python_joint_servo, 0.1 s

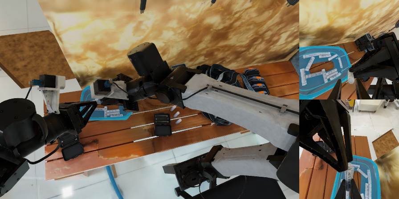R joints 29 87 54 -17 -37 -45, 283 -36 141, 15 78 -61, 99 -10 11, 9. L joints -40 81 38 17 20 -37, 278 5 154, 44 -80 -42, -46 -60 65, 24. Camera 89 -30 615, 32 -26 -91, -32 -93 16
right.servo_j([0.505, 1.524, 0.944, -0.297, -0.653, -0.779])
right.gripper.move(0.009)
left.servo_j([-0.691, 1.422, 0.662, 0.298, 0.340, -0.646])
left.gripper.move(0.024)

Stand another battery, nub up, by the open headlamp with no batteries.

right.gripper.move(0.005)
left.servo_j([-0.709, 1.456, 0.681, 0.328, 0.319, -0.657])
left.gripper.move(0.025)
